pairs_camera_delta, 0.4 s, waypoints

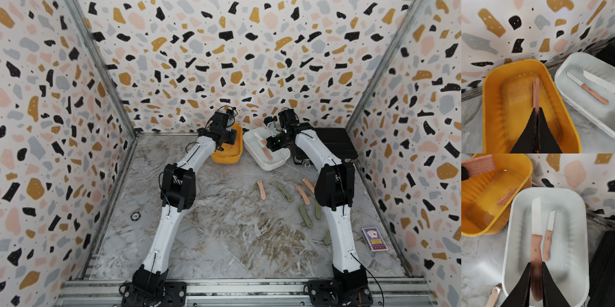R 182 -38 1035, -33 20 92, 85 -37 38, 16. L -2 -91 1065, 30 -13 94, 93 25 -27, 4. Camera 871, 1 -65 -76

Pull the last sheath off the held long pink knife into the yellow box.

R: position x=+2 y=-13 z=+6 rotation rx=+2.6 ry=+3.0 rz=+2.5 grip=-16 | L: position x=-9 y=+0 z=+7 rotation rx=+1.3 ry=-4.0 rz=+0.5 grip=-4
